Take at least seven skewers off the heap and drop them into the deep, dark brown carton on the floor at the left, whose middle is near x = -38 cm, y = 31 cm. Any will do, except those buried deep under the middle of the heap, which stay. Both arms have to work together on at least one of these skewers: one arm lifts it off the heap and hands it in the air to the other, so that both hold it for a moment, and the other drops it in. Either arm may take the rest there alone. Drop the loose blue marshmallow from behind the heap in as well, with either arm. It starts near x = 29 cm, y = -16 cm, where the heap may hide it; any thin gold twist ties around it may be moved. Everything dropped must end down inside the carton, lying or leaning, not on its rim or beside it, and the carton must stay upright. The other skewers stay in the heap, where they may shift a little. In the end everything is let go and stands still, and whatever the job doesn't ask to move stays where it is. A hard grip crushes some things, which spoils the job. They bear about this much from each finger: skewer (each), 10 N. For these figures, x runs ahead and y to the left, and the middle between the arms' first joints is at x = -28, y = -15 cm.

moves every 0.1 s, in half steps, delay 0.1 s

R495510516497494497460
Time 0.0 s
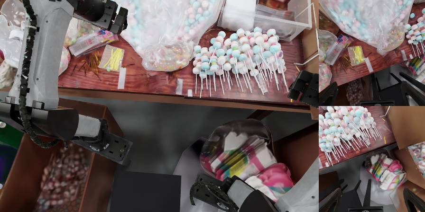C569 R595625308520588542591500458093 L468626361524587544590497457093

R490518535492490496460
R482532556487482493460
R481542571485480492468
R484542568484482490477
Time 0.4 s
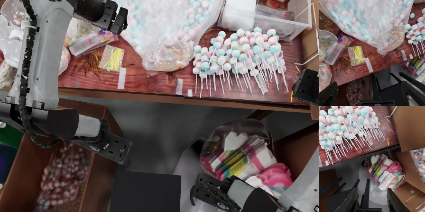C569 R592628313518590541594497465037 L468626361524587544590497457093

R486542569486484488493
R488542569486484488500
R490538566486484488500
R488540569486482488500
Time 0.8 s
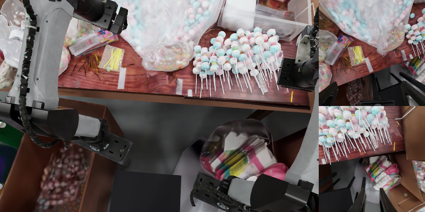C569 R588636325517592534597491477023 L468626361524587544590497457093

R488534573488480487500
R488528569489480487500
R489532571489478487500
R489536571489478485500
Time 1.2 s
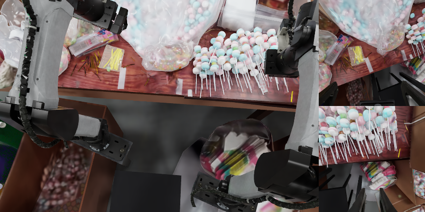C569 R585644336518594529598485487023 L468626361524587544590497457093

R488536567489478487500
R488540569488478487500
R489540564488478487500
R490538562489480487500
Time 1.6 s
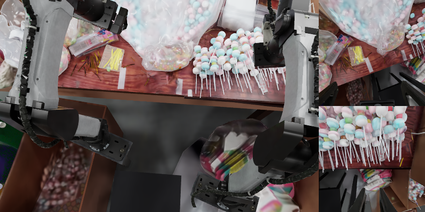C569 R582651346519595524598480498023 L468626361524587544590497457093

R492528540491484490500
R497526530493488492500
R502522525496490493500
R502524525496490493500
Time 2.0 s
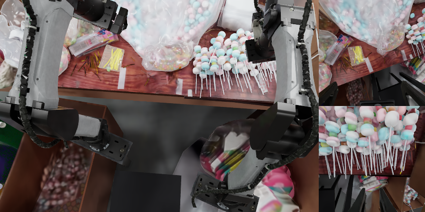C569 R581657353521595522597477506023 L468626361524587544590497457093

R500526525496490495500
R497522522496492495500
R496518520496492495500
R497516518496492495500
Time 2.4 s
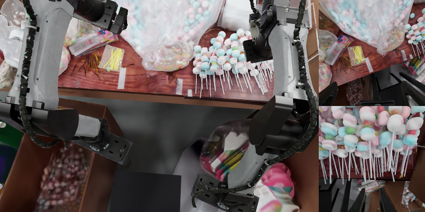C569 R581661356522595521597476509023 L468626361524587544590497457093

R497516516496492495500
R499516515496494495500
R498512513497494497500
R497510509497494497500
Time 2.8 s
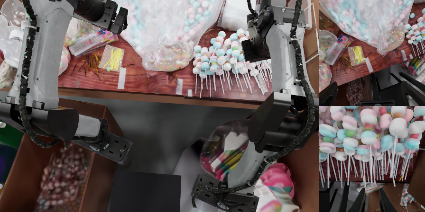C569 R581663357522595521596475510023 L468626361524587544590497457093

R496504508497496497500
R495502506
R495502506
R495502504
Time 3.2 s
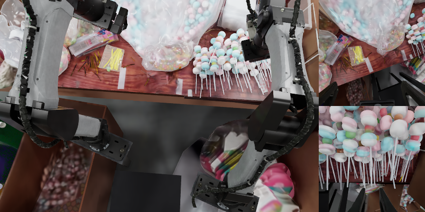C569 R581664358522595521596475511023 L468626361524587544590497457093

R496504501
R497504497
R499502496
hold
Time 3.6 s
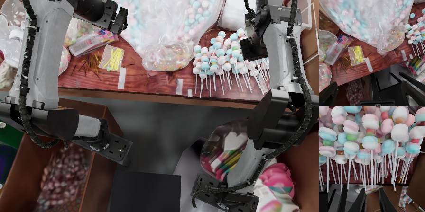C569 R581664359523595521596474512023 L468626361524587544590497457093

hold
R503516497
R509532495
R509532495
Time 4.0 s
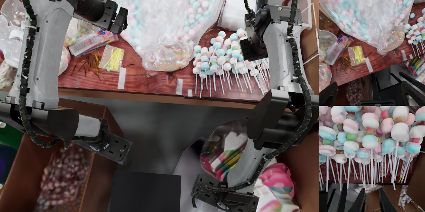C569 R581665359523595520596474513023 L468626361524587544590497457093

R510532499
R513524508
R513528508
R513530507
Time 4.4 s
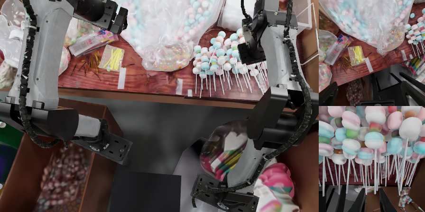C569 R581669359523595519596474514023 L468626361524587544590497457093

R512526505
R513526502
R513526500
R515528500
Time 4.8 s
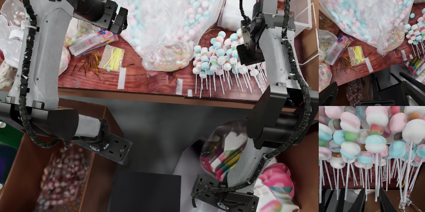C569 R581672360523595520595474514023 L468626361524587544590497457093

R515526500
R513524500
R512520498
R510516497
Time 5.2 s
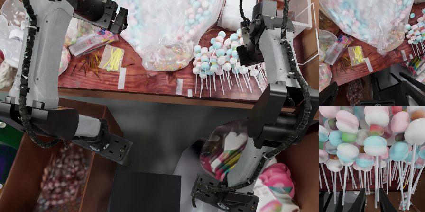C569 R582674360523595521595473514023 L468626361524587544590497457093

R510514497
R509512495
R509512495
R509512495
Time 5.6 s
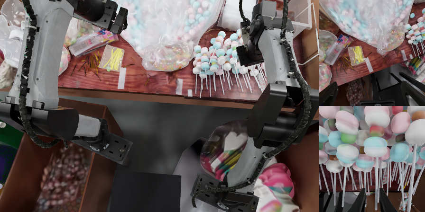C569 R582674360524595521595473514023 L468626361524587544590497457093

R507510496
R504506499
hold
hold
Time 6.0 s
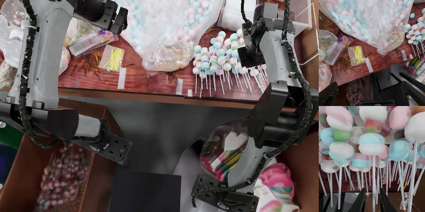C569 R583675360524595520596473513023 L468626361524587544590497457093

R497502499499500503483
R499502498499500503483
R499502498498500501493
hold
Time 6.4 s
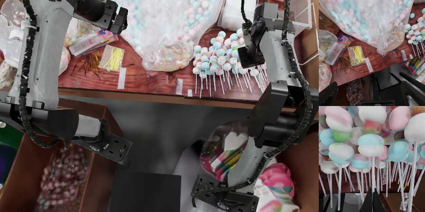C569 R583676360523595520596474513003 L468626361524587544590497457093

hold
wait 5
R501488502 L515504501494502495460
R501478502 L532506500490502488460
R487452500505504509500 L558512503481504481466
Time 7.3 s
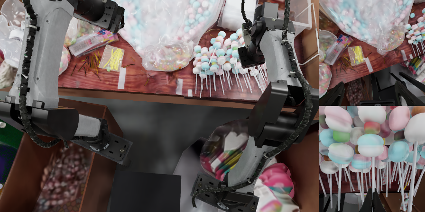C569 R583675360523595520596474513003 L468626362524587543590496457064

R477426499507506517500 L580510500476506472486
R475428500509506516500 L570504497479504473493
R461434496512510525500 L574506495476502470500
R448446487511514534500 L582506493473502469500
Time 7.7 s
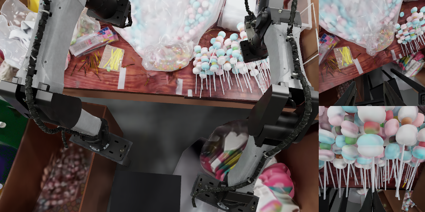C569 R581668361518596521597479512003 L477630363533589533588484455040

R454452487510514531500 L571502492478502471500
R450440493517516534500 L577506492476504470500
R444434497522516537500 L582504493475504468500
R451436497522514531500 L572502496478504471500
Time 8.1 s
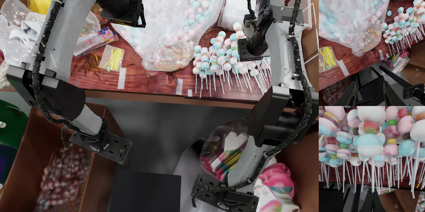C569 R575667360505598521600494506003 L487632363544587521585468457040

R446438494521516533500 L582502499478504469500
R441446493520516538500 L587500502477504467500
R450456493517514534500 L578496501482504470500
R449454497520516536500 L584500501480504469500
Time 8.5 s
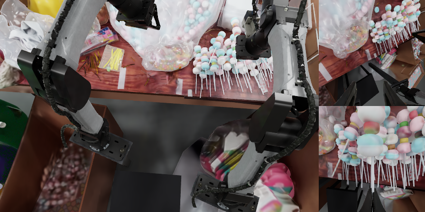C569 R569662358491596526600510500003 L498635363554584509579454461040

R444450503524516536500 L589500501476504465500
R449450504523514533500 L580502500478504469500
R449448506525514534500 L586506500475504468500
R446446509526516536500 L590506499475504468500
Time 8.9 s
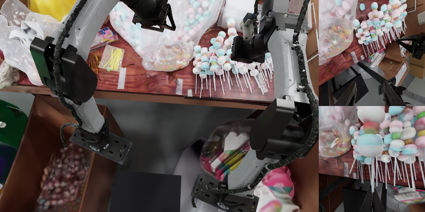C569 R563661357478593530597525493003 L509638364563577500572440465040

R447450506524514535500 L587506498478504469500
R446448509525514534500 L591514496476504470500
R445448511525512534500 L589516495476504470500
R444450509525510534500 L587516496476504472500
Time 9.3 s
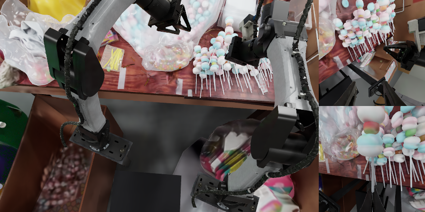C569 R557660356467587536591540487003 L521640364572569492564429471040

R456450512523508526500 L566510496482504476500
R459450511524506522500 L556508497486502481500
R463452510523506520500 L547506496489502485500
R464454507521506519500 L546510494489502487500
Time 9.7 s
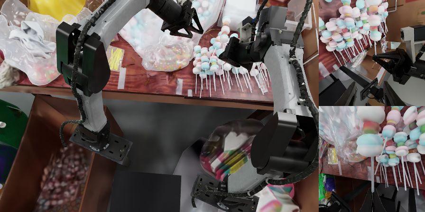C569 R553659356459581542585551484003 L530643364578562486558422476040

R469452508520504517500 L541512491490504488500
R471454509519502515500 L536512493491502490500
R475456506519502513500 L530510495491502490500
R474458504518502511500 L527508493491502492500
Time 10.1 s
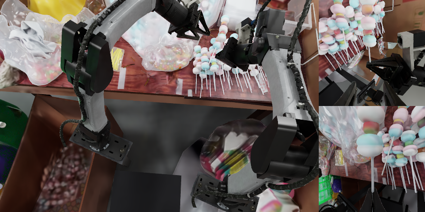C569 R550659356455577545580557483003 L536645363579559484555420477040

R476456503518502509500 L525510494491502492500
R476454503519500509500 L525510494491504492500
R478456505518500509500 L523510493493504492500
R482458502517500507500 L517508495494504494500
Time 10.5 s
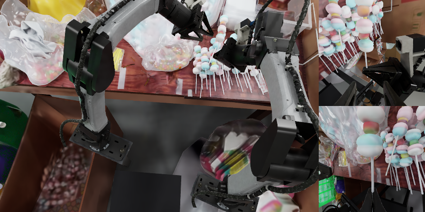C569 R549658356453575547578560482003 L538646363581557484553418479040

R484460503516500505500 L512504492494502495500
R485460500516498503500 L510502493494502495500
R486460502516498503500 L508502493494504495500
R486460502516498503500 L506502492494504495500
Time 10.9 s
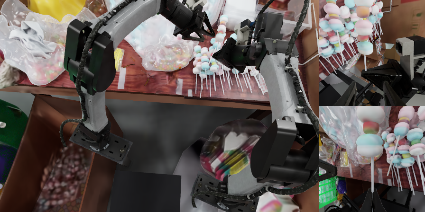C569 R548658356452574548577561482003 L539647363581556484553418479040

R488464502513498502500 L506502492495504497500
R492478502509498501500 L506502494
R497494503 L505502496
R501504502
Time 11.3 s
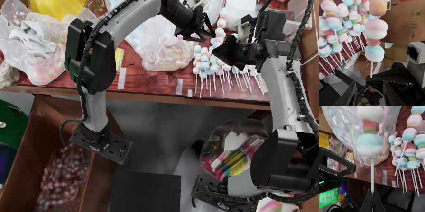C569 R546652356451570552576563487003 L540647363581555482552417480040

R500506500
R502508499 L500496500
R502506499 L500496500
R502506499 L498496501
R502506499
R502506499
R502506499
R500506500
R500506500
R502506499
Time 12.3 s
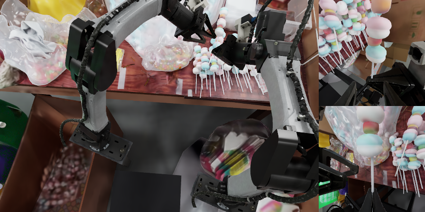C569 R546652357451569553576563488003 L540648362581555481552417481040

R500506500 L501496502
R500506500
R500504500
R500504500
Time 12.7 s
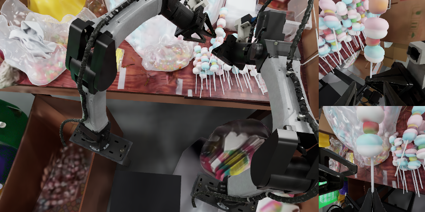C569 R546652357451570552576563487003 L540647362581555481552416481040

hold
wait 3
L510506499498508501500
L520512498496516501500
L530520495496514501500
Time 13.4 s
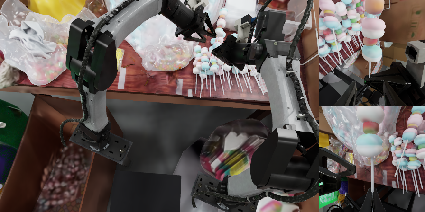C569 R546653357451570552576563487003 L541646363581555480551417479040

L529528485494510502500
L522528478492506502500
L518522484
L512522492
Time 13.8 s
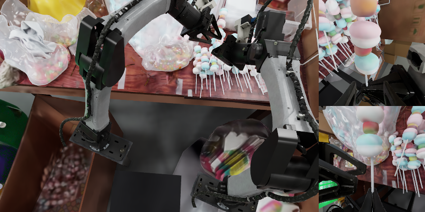C569 R546653357451570552576563487003 L545648362580555475550417477040

L513526496
L515528493494498502500
L517532493494498502500
L515530493494498502500
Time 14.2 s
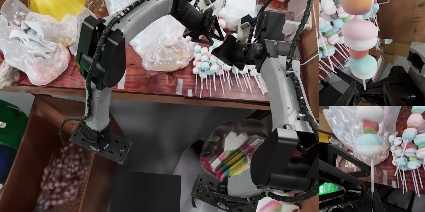C569 R546653357451570552576563487003 L547649361580554475550416476040

L512526498
L509522501
L506522500
L504524499495498504500
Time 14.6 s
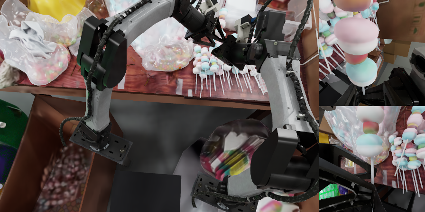C569 R546653357451570552576563487003 L548650360580554475549416476040

L504524499495498504500
L502524499495498506500
L502524499495498504500
L502522499
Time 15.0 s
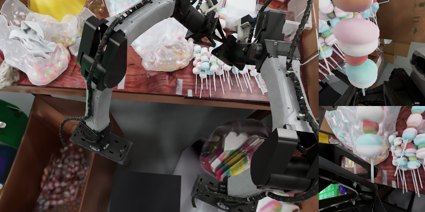C569 R546653357451570552576563487003 L549650360580554475549416477040

L500514500
L501504502
hold
hold
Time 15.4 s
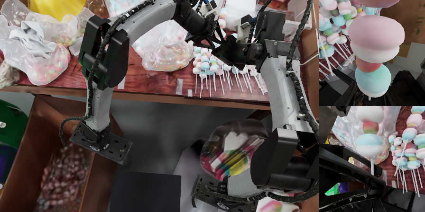C569 R546653357451570552576563487003 L549653360580554474550416479040

L500498500503500501465
L500498500503500501465
L500498500500500500484
L499496498
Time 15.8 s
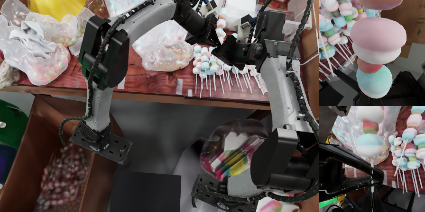C569 R546653357451570552576563487003 L549653360579555475551417479003

L499496498
L499496498
L500496500
L500496500
hold
L500496500
L499496498
L500496500
L500496500
L500496500
L499496498
L501496497
L501496497
L501496497
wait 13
R500500500500500500520
R500500500500500500520
R500500500500500500511
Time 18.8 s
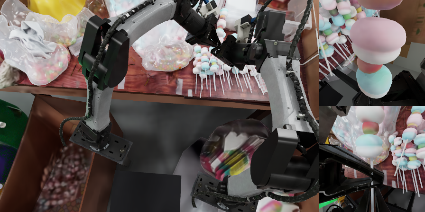C569 R546653356451570552576563487016 L549652360580554473550416479003

L497506505
L497508505504498505500
L497508505504498505500
R511484488 L497508505504498505500
R522470478 L497508505504498505500
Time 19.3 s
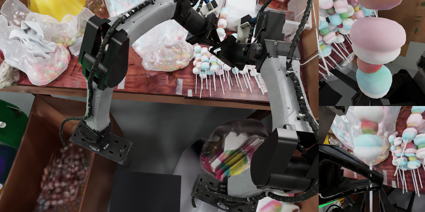C569 R546653356451570552576563487022 L549652359580553473549415479003

R547450462499502498500 L497506505
R567430452 L499504503
R581430445505502494500
R582438442503502491500
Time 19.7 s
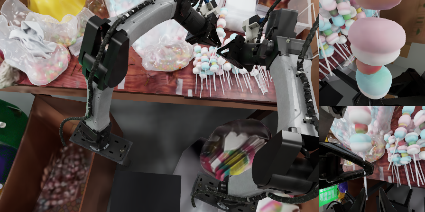C569 R553649353452572551577562485022 L549652360579555474551417479003

R560456450501498491500
R557468455499498492500
R564476457497498490500
R559480462498498492500
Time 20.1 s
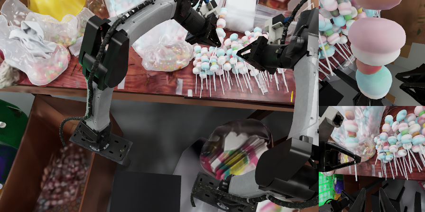C569 R565643347457574552580558484022 L549653360579555474551417479003

R569488466497500490500
R571502467494500489500
R564506471493500492500
R573506473494502487500
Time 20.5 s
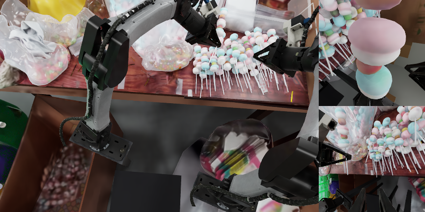C569 R576641343462576553583554483022 L549653360579555474551417478003

R569506474494502487500
R567506474494502487500
R548506479495502491500
R540506481494502494500
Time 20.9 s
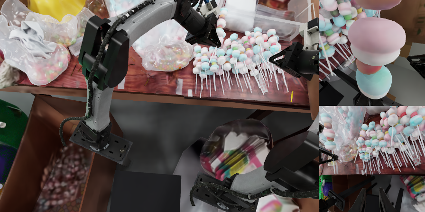C569 R587642341467579552585548481022 L549653360579555474551417478003

R536504482496502493500
R539504485496502493500
R537504484496502495500
R531504486494502495500
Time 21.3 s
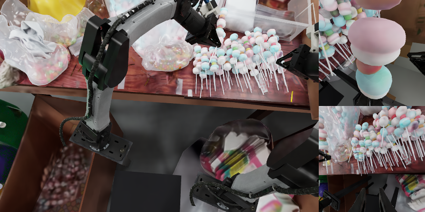C569 R592642340470580551587545480022 L549653360579555474551417478003

R525504488
R524502488497504497500
R525504486
R525502486
